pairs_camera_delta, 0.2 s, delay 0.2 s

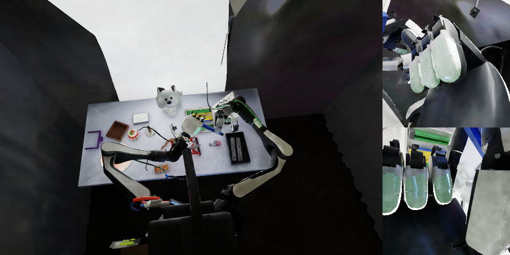R 139 18 1203, -63 74 24, -2 29 -96, 20, tips 30 89 68, 35 45 74, 15 70 -3, 30 67 -19, 44 66 -31. L 41 -16 1170, 35 -15 93, 42 -86 -29, 46, tips 6 -109 87, 5 -39 90, 16 -80 19, 36 -79 13, 54 -79 7. Camera 1281, -1 -48 -88

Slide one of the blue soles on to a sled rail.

R: position x=+0 y=+0 z=+0 rotation rx=+0.0 ry=+0.0 rz=+0.1 grip=-20 | L: position x=+7 y=-2 z=+12 rotation rx=+0.0 ry=+0.2 rz=+0.0 grip=-3 thumb thumb_x=+0 thumb_y=-1 thumb_z=+0 index index_x=+0 index_y=+1 index_z=+0
